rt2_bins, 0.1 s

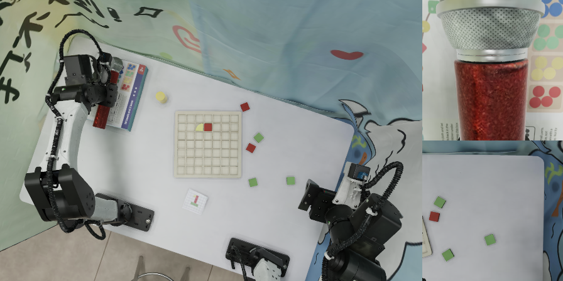R 277 -269 308, 48 2 -88, 4 -100 0, 94. L 357 381 63, 26 3 -96, 6 -100 -2, 35. Camera 272 18 1034, 4 1 -100, 31 -95 0

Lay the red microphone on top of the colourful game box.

0 128 128 128 128 128 128 0 128 128 128 128 128 128 189
